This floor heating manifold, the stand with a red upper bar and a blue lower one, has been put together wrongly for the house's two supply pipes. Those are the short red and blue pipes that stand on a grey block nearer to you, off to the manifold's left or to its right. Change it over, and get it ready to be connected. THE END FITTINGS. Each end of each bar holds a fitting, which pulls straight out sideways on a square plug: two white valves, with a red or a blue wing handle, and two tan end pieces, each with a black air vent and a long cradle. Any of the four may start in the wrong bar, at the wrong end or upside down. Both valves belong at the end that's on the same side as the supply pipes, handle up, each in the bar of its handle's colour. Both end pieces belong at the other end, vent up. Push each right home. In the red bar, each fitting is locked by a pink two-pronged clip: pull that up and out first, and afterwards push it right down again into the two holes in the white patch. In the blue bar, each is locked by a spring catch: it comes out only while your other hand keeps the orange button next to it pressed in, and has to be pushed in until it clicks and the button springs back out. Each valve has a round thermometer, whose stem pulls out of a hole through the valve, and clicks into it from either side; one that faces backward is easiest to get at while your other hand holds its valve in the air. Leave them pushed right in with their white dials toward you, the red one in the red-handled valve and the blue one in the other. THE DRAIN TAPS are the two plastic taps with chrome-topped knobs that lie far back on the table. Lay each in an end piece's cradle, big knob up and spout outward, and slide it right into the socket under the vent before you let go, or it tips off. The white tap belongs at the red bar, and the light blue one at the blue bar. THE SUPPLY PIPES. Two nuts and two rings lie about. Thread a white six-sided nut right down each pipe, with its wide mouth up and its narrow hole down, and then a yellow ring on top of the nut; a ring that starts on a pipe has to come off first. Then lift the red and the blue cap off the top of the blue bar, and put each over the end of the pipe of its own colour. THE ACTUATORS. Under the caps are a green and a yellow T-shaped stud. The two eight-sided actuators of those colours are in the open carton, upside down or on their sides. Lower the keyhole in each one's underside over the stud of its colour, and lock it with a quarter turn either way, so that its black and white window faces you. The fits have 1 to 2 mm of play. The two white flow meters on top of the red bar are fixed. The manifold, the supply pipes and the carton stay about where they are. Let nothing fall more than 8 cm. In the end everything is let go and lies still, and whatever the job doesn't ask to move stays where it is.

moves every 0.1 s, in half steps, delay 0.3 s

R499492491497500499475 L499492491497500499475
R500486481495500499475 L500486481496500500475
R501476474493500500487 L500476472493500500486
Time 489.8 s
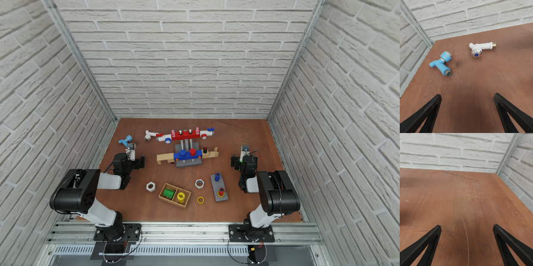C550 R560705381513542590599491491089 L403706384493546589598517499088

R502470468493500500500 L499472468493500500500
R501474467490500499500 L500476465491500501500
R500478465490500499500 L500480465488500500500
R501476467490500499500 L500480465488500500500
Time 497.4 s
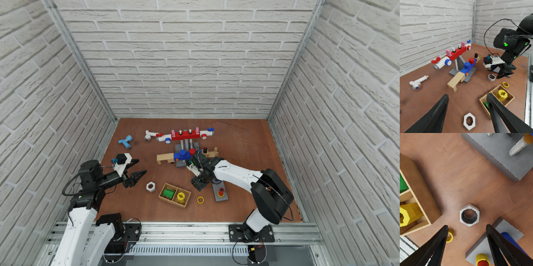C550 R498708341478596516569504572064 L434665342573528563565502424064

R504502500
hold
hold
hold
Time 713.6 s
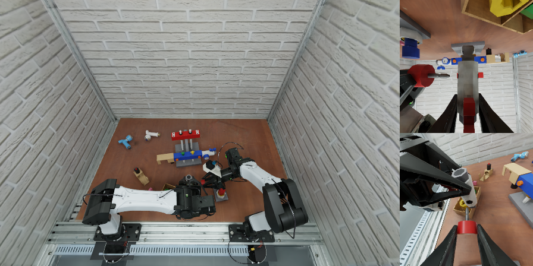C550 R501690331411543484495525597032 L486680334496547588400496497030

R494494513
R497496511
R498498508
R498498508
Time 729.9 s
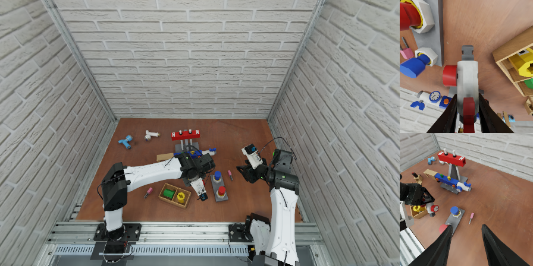C550 R546665344454562564583504556049 L493700341509598519413517453030

R522496505498510492500 L530526468412476451490
R522496505498510492500 L517524478436482464490
R520498506498508492500 L504526488459486478490
R516498504498506492500 L507512489475494485490
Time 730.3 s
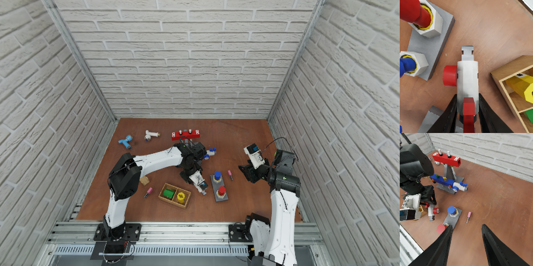C550 R547665344456562565584504554049 L493710341524595480425505434030

R510502501499504494500 L513500487482496485490
R506502499 L517492485483498484490
R502504499 L517490485485498483490
L517490485486498485490
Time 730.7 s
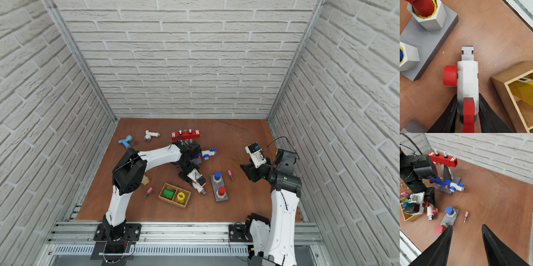C550 R550663345461563567586500551049 L491714342528591471429499430030

L515492486486498485490
L513492487487498487490
L510492489489498490490
L509492492492500491490
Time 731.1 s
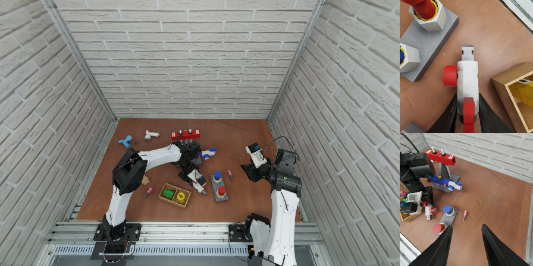C550 R550664344462564567587499550049 L492714341530590469429500430030

L508494493494500494490
L504496495
hold
hold
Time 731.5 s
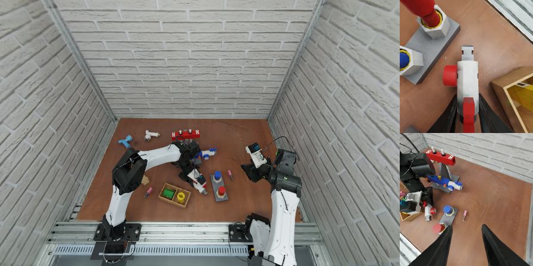C550 R550664344462564567587499550049 L493713340534587465429500429030

hold
hold
L499516503502502499490
L500532507502502496490
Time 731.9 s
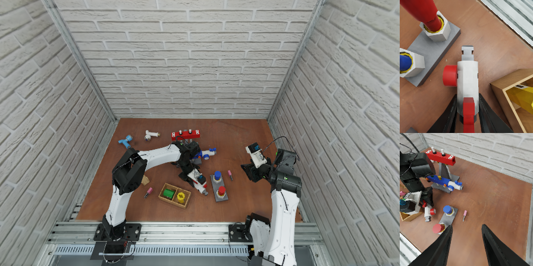C550 R550664344462564567587499550049 L494713340535587465429500429030

L499538505
L498538504500502500490
L502524503
L505510504
L504504502
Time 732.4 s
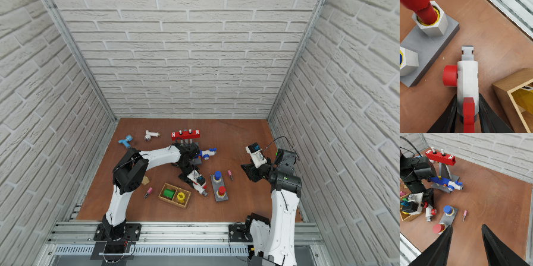C550 R550664344462564567587499550049 L493718340535587464430499429030

hold
hold
hold
hold
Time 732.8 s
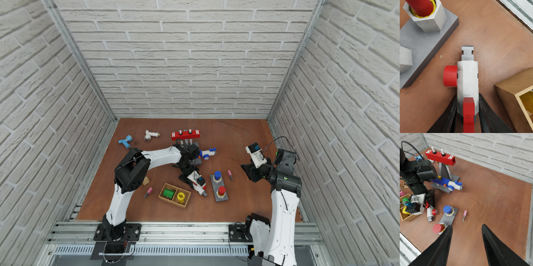C550 R550664344462564567587499550049 L493719340535586464430499429030

hold
hold
R500500500498500501511 L500502500500500500518
R500500500498500501511 L500502500500500500518
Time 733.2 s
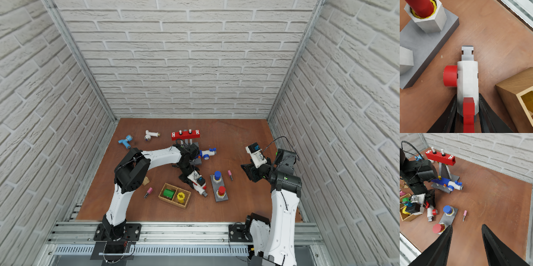C550 R550664344462564567587499550049 L493719340535586464429500429030

R500500500500500500506 L500500500500500500516
L497502499
hold
hold
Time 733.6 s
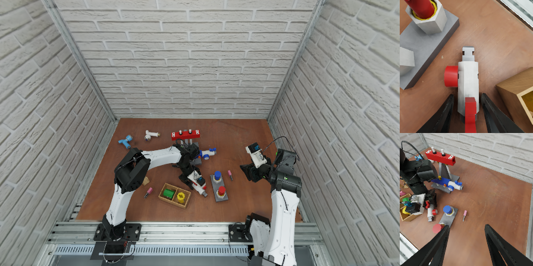C550 R550664344462564567587499550059 L494719340536586464429501430046

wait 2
R482510501498484497500 L489482505499500503500
R465520500498466492500 L477464509
R434540500497436483500 L466442514496502505500
R413552499497412476500 L460420519496502505500
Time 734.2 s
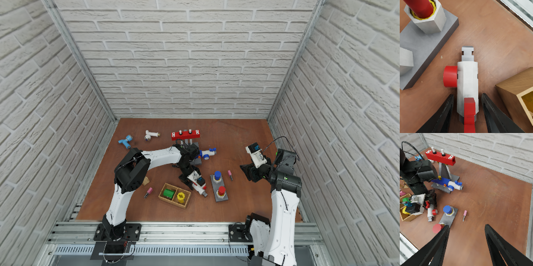C550 R550664344462564567586499550060 L493719340536586464429500430046

R399562496497398472500 L452396525504498500500
R401562495501394471500 L439386523511496498500
R404556495505394474500 L416394488512496497500
R406550496508394474500 L401410460514498496500
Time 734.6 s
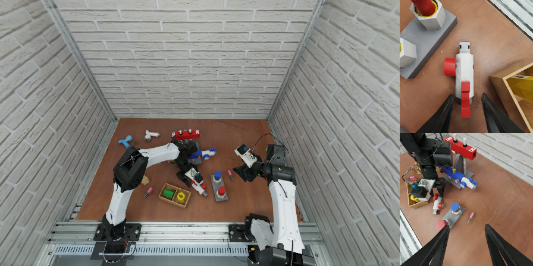C550 R537673345445571544560497580060 L489713343534586462429497429046

R408552495509394476500 L389446417507504500500
R411560493506396475500 L394470403504506502500
R416566488506396475500 L408492406504508502500
R416570485505396474500 L417502417503506501500
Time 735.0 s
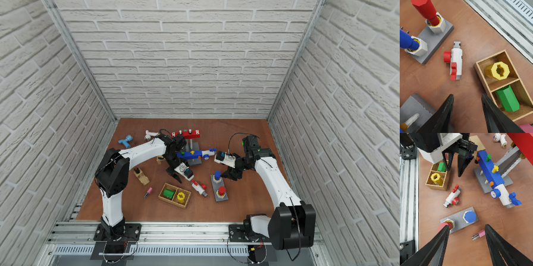C550 R520683345438578508508496600060 L475700339538586466431502427046

R425566484504402476500 L439506441503504501500
R434564484504408479500 L456508461504502502500
R452548487501434483500 L479502485507502500500
R466536490499456487500 L489498497507500500500
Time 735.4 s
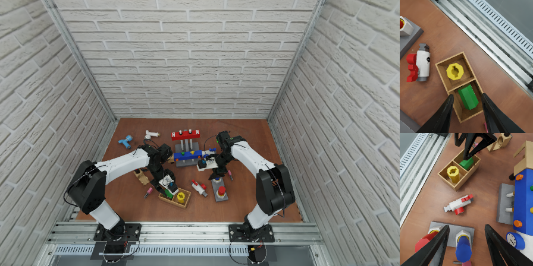C550 R503695345449583479455495589060 L460701322535586462429498429046

R489518490497476488500 L495492508509500499500
R505508490495488489500 L495490508509500499500
R513504487495492489500 L494490506507500500500
R515504486494494490500 L494490506507500500500
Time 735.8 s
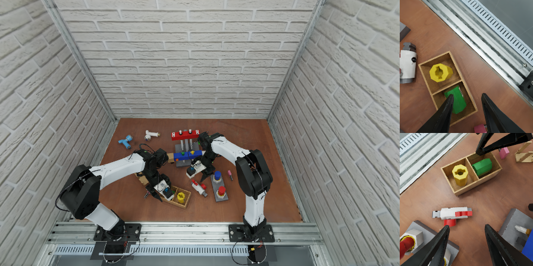C550 R493701345459586468432495573060 L458703320535586461429497430046

R513504487494496490500 L494492506507500500500
R513504487494496490500 L495496503
R512504488495498491500 L497498502
R508504490496498493500
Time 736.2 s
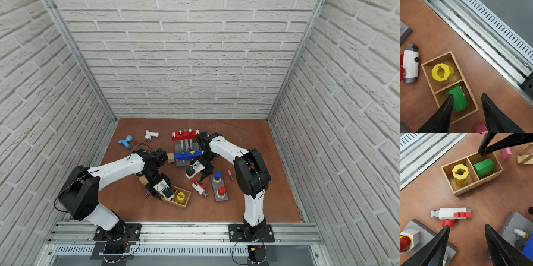C550 R494701345461586468431495572060 L458702320536586464429500430046

R506502494
hold
hold
hold
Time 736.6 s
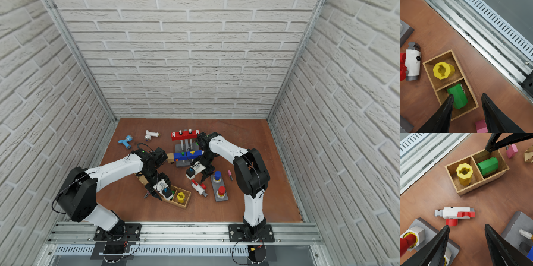C550 R495702343464587465430499571060 L458702321535587465429501430046

hold
R488514500503500501500
R479528496503502498500
R474540495506502499500
R474550492505506497500
R481550493502506499500
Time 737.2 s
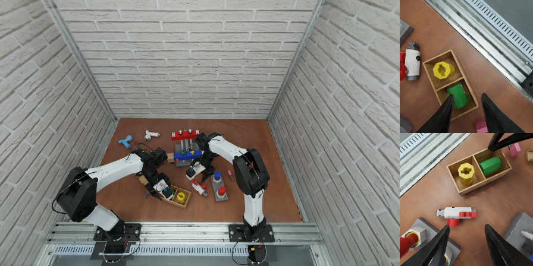C550 R494702343465587466429499570060 L458702321535587465429501430046

R484544493503506501500
R493532492500506500500
R501520490496504498500
R503510493
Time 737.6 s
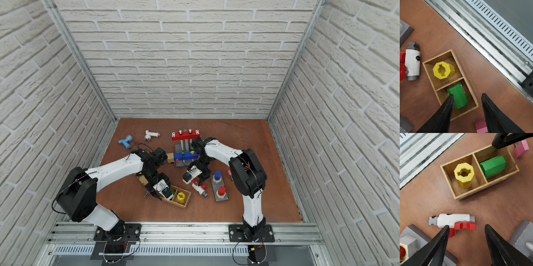C550 R491708341466588467428499570060 L458702321535587465429500430046

R501508495
R502508496
R502508496
R502508496
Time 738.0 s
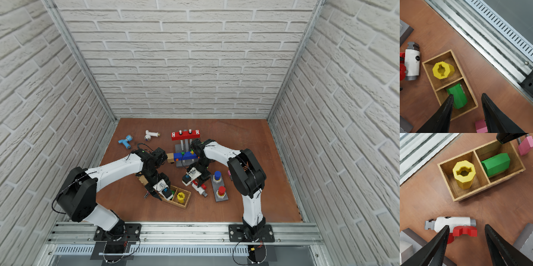C550 R490710340466588466428499570060 L458702321535587465429500430046

R502506496
R502506496
R502506496
R502506496
R501504497
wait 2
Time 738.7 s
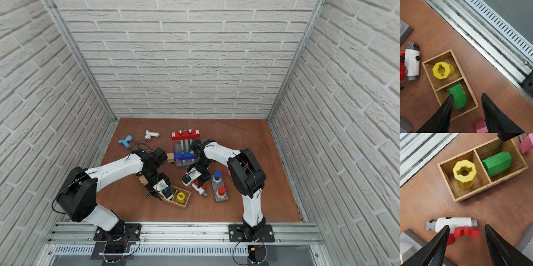C550 R491710340467588465429501571060 L458702321535587465429500430046

hold
hold
hold
R500498500501500502460
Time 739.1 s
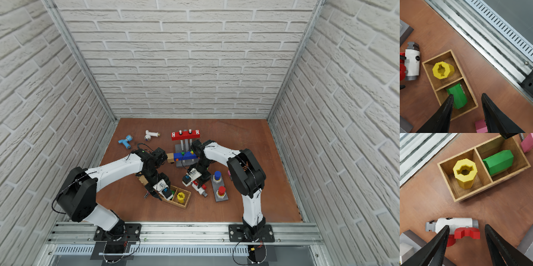C550 R491711340467588466430501571060 L458702321535587465429500430046

R500498500501500502460
R500498500501500502460
R498498501500500500463
R498498501501500502463
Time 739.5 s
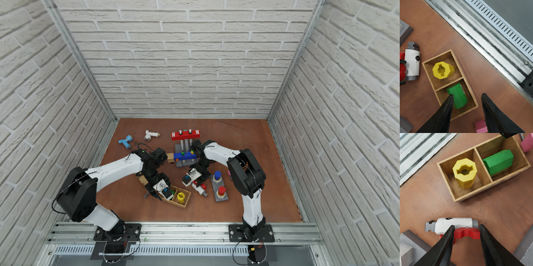C550 R491711340467588466430501571037 L458702321535587465429500430046

R498498501501500502463
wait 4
R501478497500500500490
R503460493497500499490
R511436507495520491490
R520412521492540484490
R528388551494572478490
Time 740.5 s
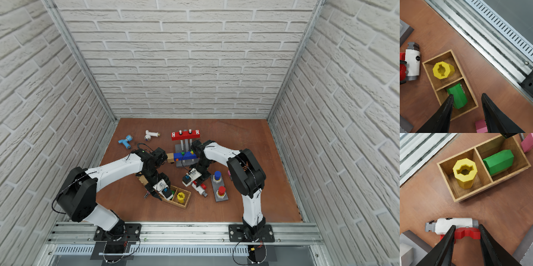C550 R491711339467588465430501571038 L458701321535587465429500430046

R541380571496594470490
R554380582495608465490
R557386582495612465490
R558392580497612469490
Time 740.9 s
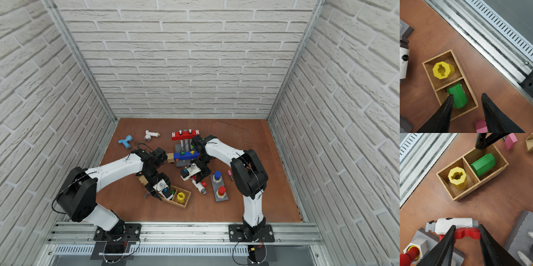C550 R492699345465589472450508586038 L458701321535587465429500430046

R560394580501610471490
R563402593510610478490
R568414604516610483490
R577438619520610490490
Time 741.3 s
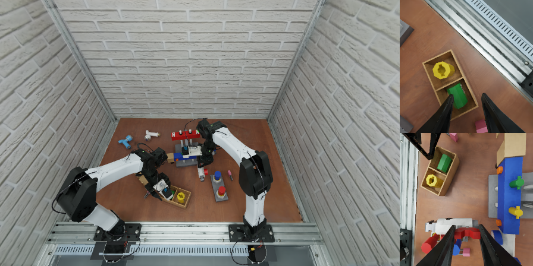C550 R498684360467594490502511599038 L458701321535587465429500430046

R582450635526608496490
R587464651531608505490
R585472664538606509490
R581482664542606515490
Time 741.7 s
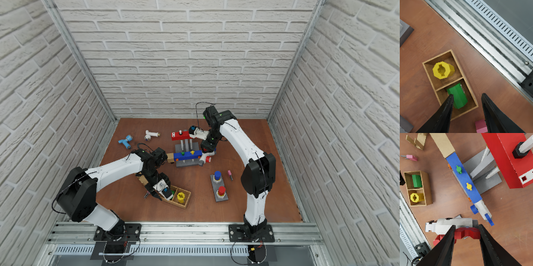C550 R508673374473596513551503586037 L458701321535587465429500430046

R577486662542606519490
R552496639536600520490
R531502621530594522490
R499506580518562515490
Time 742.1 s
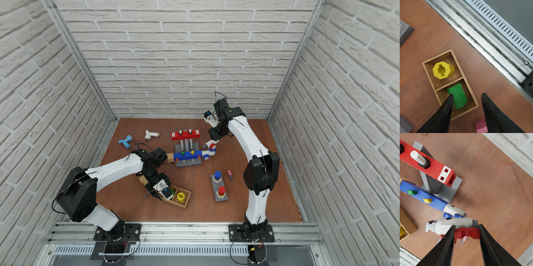C550 R520672394482591537586497550037 L458701321535587465429500430046

R481504546511534507490
R481488530511516503490
R484474528514508501490
R498468532516508500490
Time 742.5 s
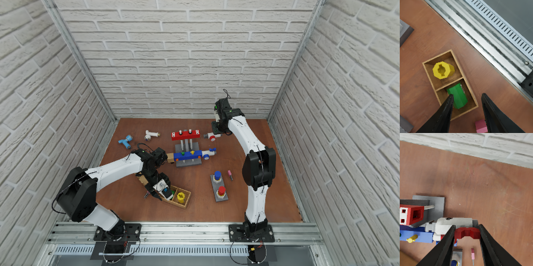C550 R523678404491590543598502518038 L458701321535587465429500430046

R504468533516508500490
R503470531515506498490
R503470531515506498490
R502474527513504499490
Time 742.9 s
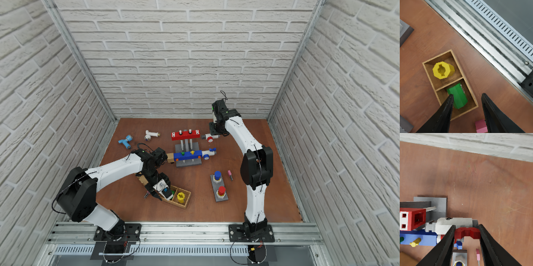C550 R521679403490590543598503517038 L458701321535587465429500430046

R501484518511504498490
R500494512506502499490
R500498507
R498500504
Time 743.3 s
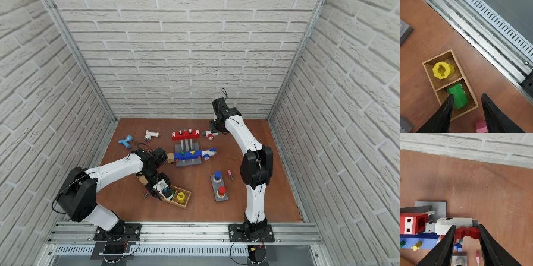C550 R521675406492587548599501515038 L458701321535587465429500430046

R497500502
hold
hold
hold
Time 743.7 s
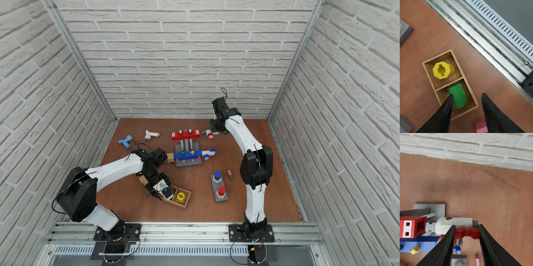C550 R521675407493587549599500514038 L458701321535587465429500430046

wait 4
R489500497
R479500496
R481500495
R491502496
R502504496
R506502499
R506504499
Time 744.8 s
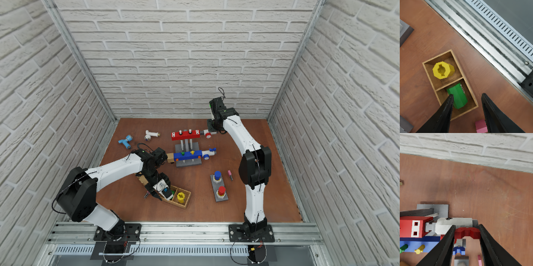C550 R518675407492586550599501516038 L458702321535587465429500430046

R506504499
R505504497
R505502497
R505504497
R503504498
R503502498
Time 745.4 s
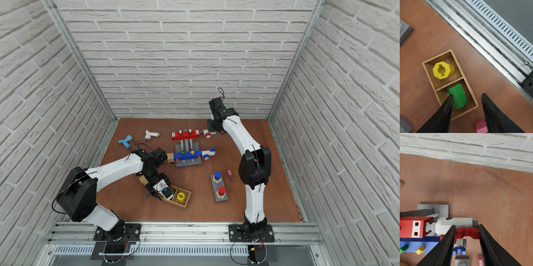C550 R518675407492586550599500515038 L458702321535587465429500430046

R502502496
R501502497
R501502497
R501502497
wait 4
R497500499
R493500497
R489500497
R485502498
R485500498
R487500498
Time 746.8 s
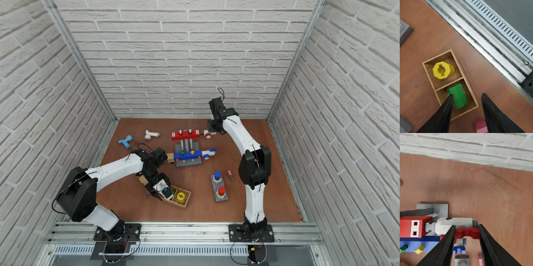C550 R518675407493587549599500514038 L458702321535587465429500430046

R493498500
R493498500
R493498500
R493498500
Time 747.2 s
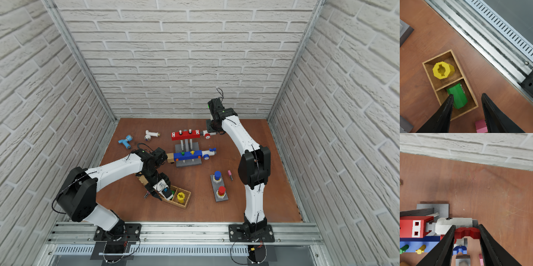C550 R517675406493587549599500514038 L458702321535587465429500430046

R494498501
R494498501
R496500500
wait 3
R493500500
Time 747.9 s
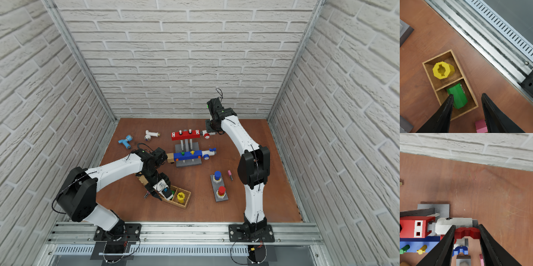C550 R516675407493587549599500514038 L458702321535587465429500430046

R485500498
R479500496500502500490
R477500497
R480500498
R486500499
R493498500
R494500501
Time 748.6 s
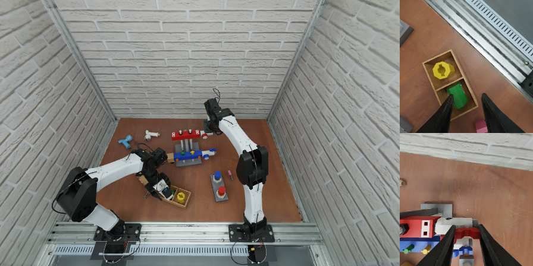C550 R512675406492587549599501515038 L458702321535587465429500430046

R494500501
R494500501
R494500501
R494500501
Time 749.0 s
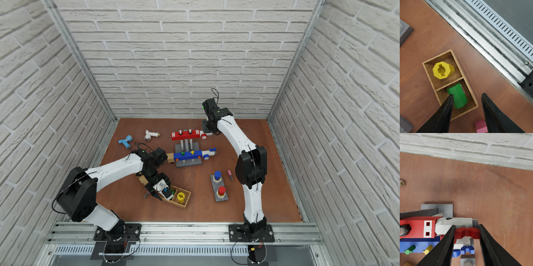C550 R512675406494587549599500513038 L458702321535587465429500430046

R494500501
R494500501
R494500501
R496500500
R496500500
R496500500
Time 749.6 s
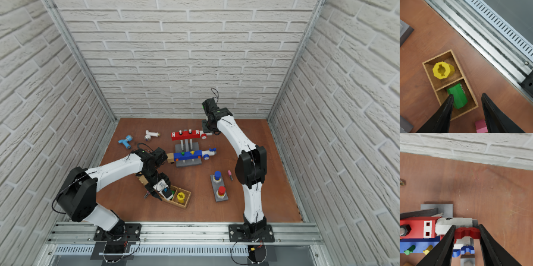C550 R512675406494587549599499513038 L458702321535587465429500430046

R496500500
R497500502501498502518
R497500502501498502518
R497500502501498502517
R504504500
R510504497
R510506497
R508506498
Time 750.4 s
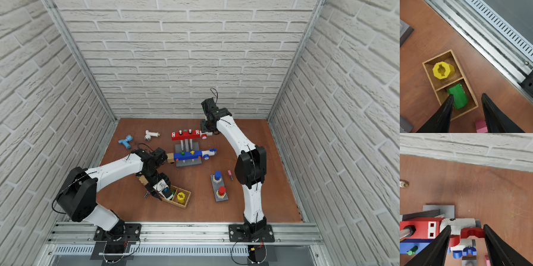C550 R510675406493586551599500514055 L458702321535587465429500430046

R508506498
R507488481
R510472466495500499500
R516452448492500495500
R521430434491500496500
R544442410480498494500
R560468387467496492500
R580516370452494490500
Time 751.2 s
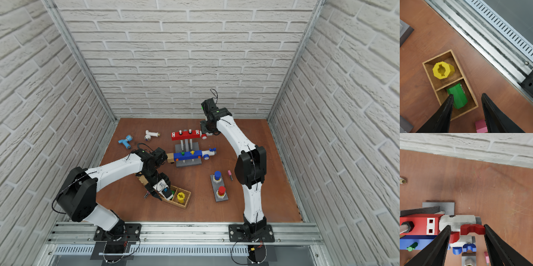C550 R511675403494589546599500515055 L458702321535587465429500430046

R591560365439492488500
R599590374436490487500
R592598386442490489500
R578600397451486492500
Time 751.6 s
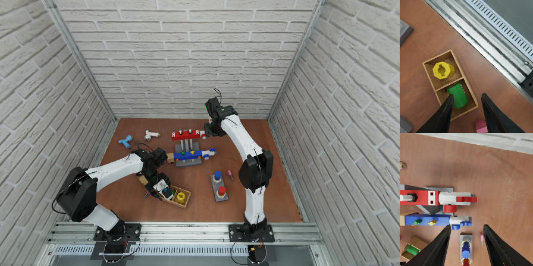C550 R519674388495595530599500517055 L458702321535587465429500430046

R565596407461484493500
R554590423471484494500
R543586436478484495500
R533562447482488494500
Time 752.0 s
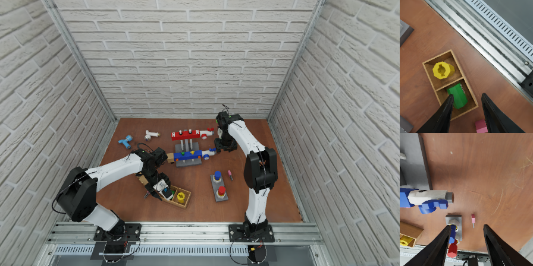C550 R533695372500600498598500519055 L458702321535587465429500430046

R527540451484492493500
R518516468490494495500
R516502476492496495500
R515494482495496496500
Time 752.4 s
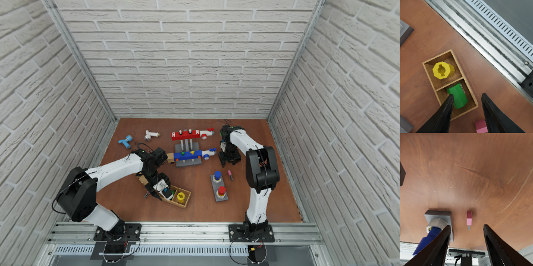C550 R538708364502599487597501524055 L458702321535587465429500430046

R515494482495498496500
R515494479492498495500
R515492479492498495500
R514490480492498495500
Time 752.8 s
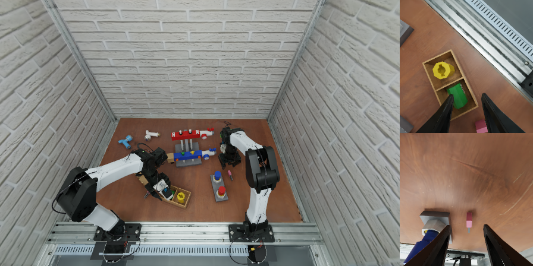C550 R538710363502599487597501525055 L458702321535587465429500430046

R510492482495498496500
R506492487
R505492492
R502494499
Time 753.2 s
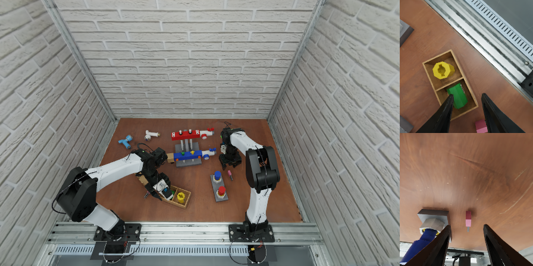C550 R539710361503599484597501526055 L458702321535587465429500430046

hold
hold
hold
hold
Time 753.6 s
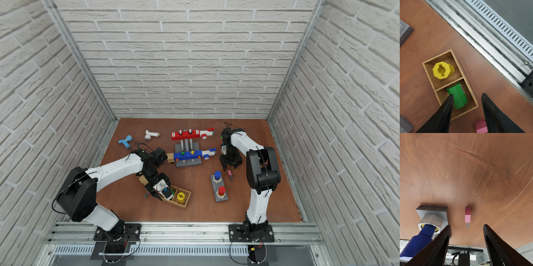C550 R539709360504599483597501526055 L458702321535587465429500430046

R499500503500500500479
R499500503500500500479
R499500503500500500489
hold
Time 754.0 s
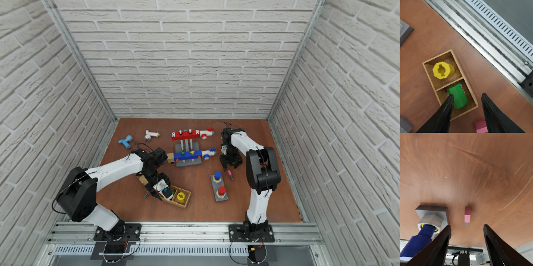C550 R539709360504599483597500526045 L458702321535587465429500430046

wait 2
R499516505503502501500
R500532507505502501500
R498548508507502500500
R500556507507504500500
R498552508507502500500
